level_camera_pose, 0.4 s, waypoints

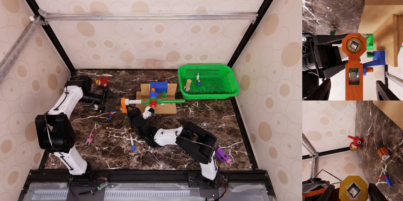R -122 781 428, -50 22 84, -1 97 -26, 47. L -181 722 432, 87 48 3, -2 -2 100, 64. Camera 912, 0 85 53, 100 0 0
R470695357450522584499597474047 L455681358587548503498498600064

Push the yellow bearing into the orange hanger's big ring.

R475694356456521588497597475070
